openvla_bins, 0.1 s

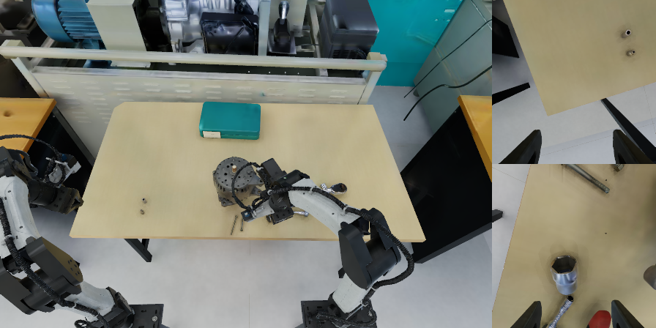R 88 152 953, -9 40 91, -39 -86 34, 59. L -503 101 830, 10 26 96, 95 27 -17, 60. Camera 948, 1 -56 -83

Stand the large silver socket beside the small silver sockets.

128 131 130 134 139 121 150 128 128 128 128 128 128 163
